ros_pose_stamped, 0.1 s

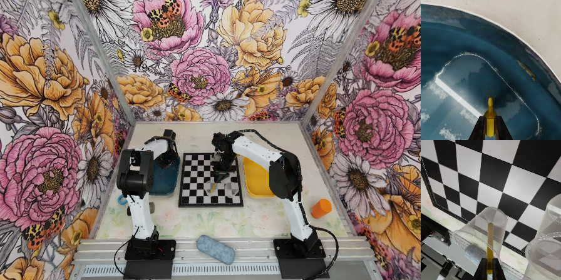R 272 29 98, -36 36 -86, 19 -88 -44, 6. L 400 295 29, 14 17 -97, 70 -71 -2, 11. Camera -126 68 879, 64 -1 -77, -1 -100 1
right_pose: {position: {x: 0.2717, y: 0.0294, z: 0.0980}, orientation: {x: -0.955, y: -0.132, z: 0.161, w: 0.209}}
right_gripper: {position: 0.0063}
left_pose: {position: {x: 0.4004, y: 0.2950, z: 0.0293}, orientation: {x: -0.919, y: -0.377, z: -0.100, w: 0.051}}
left_gripper: {position: 0.0114}

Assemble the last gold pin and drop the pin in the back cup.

right_pose: {position: {x: 0.2750, y: 0.0287, z: 0.1104}, orientation: {x: -0.955, y: -0.133, z: 0.159, w: 0.210}}
right_gripper: {position: 0.0000}
left_pose: {position: {x: 0.4028, y: 0.2944, z: 0.0902}, orientation: {x: -0.920, y: -0.371, z: -0.115, w: 0.045}}
left_gripper: {position: 0.0000}
